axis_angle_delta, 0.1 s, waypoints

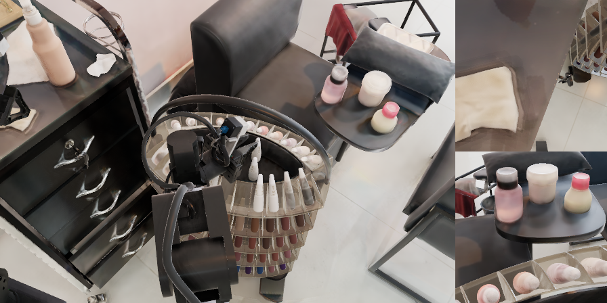R 480 -117 802, 85 -49 -19, -50 -86 -3, 23. L 278 280 996, 45 1 -89, 2 -100 0, 92. Camera 6 -242 1522, 51 19 -84, 35 -94 0

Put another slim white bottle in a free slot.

right position: 0.0 -0.5 -0.8; rotation: -0.34 0.91 0.24 2.9; gripper: 2.2
left position: 0.0 0.0 0.0
